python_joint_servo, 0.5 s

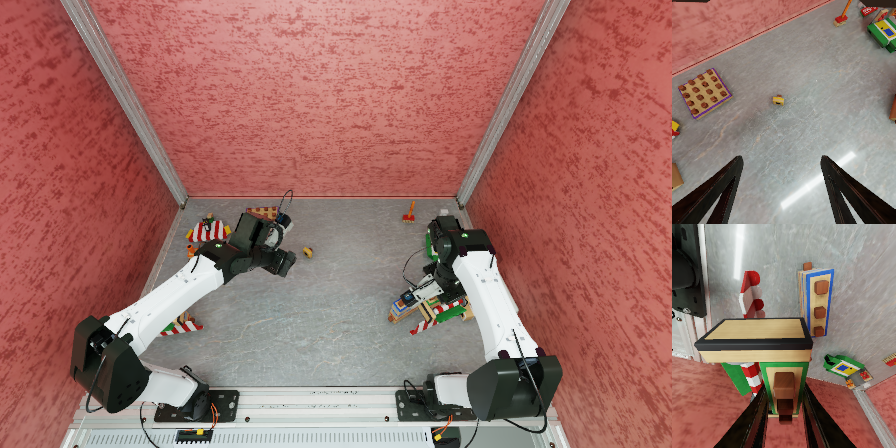R joints 3 77 77 -87 9 -110, 222 -319 190, 6 -16 -99, 92 38 0, 31. L joints -31 83 70 -37 0 2, 341 105 193, 55 -32 -77, -52 -85 -2, 81. Camera -122 -36 893, 63 -1 -77, -1 -100 1
right.servo_j([0.051, 1.349, 1.351, -1.514, 0.161, -1.912])
right.gripper.move(0.031)
left.servo_j([-0.533, 1.454, 1.226, -0.652, -0.003, 0.028])
left.gripper.move(0.081)

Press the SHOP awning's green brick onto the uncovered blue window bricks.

right.servo_j([0.088, 1.330, 1.290, -1.462, 0.155, -1.997])
right.gripper.move(0.017)
left.gripper.move(0.082)
